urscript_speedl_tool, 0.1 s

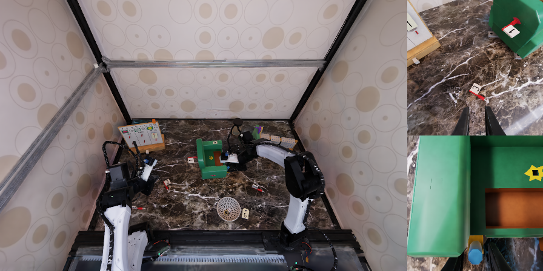R 143 829 459, -57 82 -4, -8 0 100, 28. L -216 706 344, 35 67 65, 88 1 -48, 20. Camera 884, 0 77 64, 100 -1 0

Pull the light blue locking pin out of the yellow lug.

speedl(in_tool([0.000, 0.000, 0.000, 0.00, 0.00, 0.00]), a=5) # right
rq_move(255) # right
speedl(in_tool([0.000, 0.000, 0.000, 0.00, 0.00, 0.00]), a=5) # left
rq_move(200) # left
